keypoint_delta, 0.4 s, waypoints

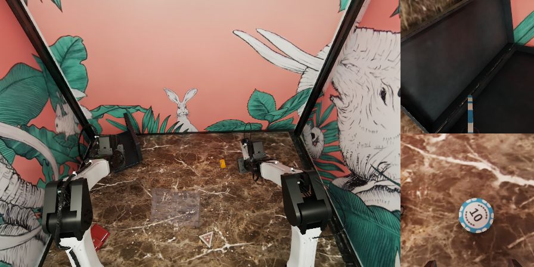R 195 842 596, -12 78 62, 98 1 19, 55. L -388 788 615, -16 69 71, -4 -72 69, 2. Camera 893, -1 73 69, 100 2 0

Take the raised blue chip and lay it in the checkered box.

R500494502499495507509494506 L500500500500503497500497503
